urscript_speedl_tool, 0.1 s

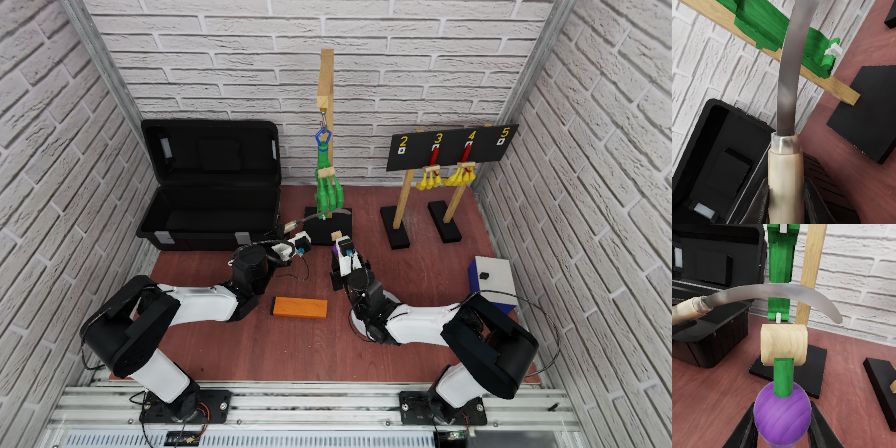R 23 729 476, -31 17 94, 94 -7 32, 35. L -134 717 540, 26 11 96, 48 85 -23, 22. Camera 904, 1 79 62, 100 -1 0

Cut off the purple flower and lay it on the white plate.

speedl(in_tool([-0.110, 0.041, -0.095, 0.18, -0.84, -0.25]), a=5) # right
rq_move(173) # right
speedl(in_tool([0.011, -0.011, -0.012, 0.00, 0.00, 0.00]), a=5) # left
rq_move(255) # left
